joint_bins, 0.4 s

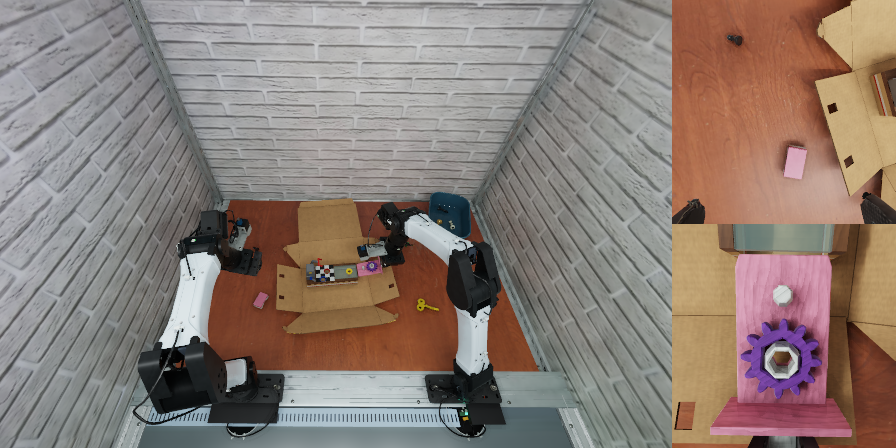R joints 24 120 98 -66 -8 -72, 370 -114 79, -2 15 -99, 99 11 0, 16. L joints 10 74 70 -62 8 18, 294 327 202, 41 -7 -91, -17 -99 0, 85. Camera -124 64 901, 63 -1 -78, 0 -100 1

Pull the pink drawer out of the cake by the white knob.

146 112 107 143 117 148 0 128 128 128 128 128 128 230
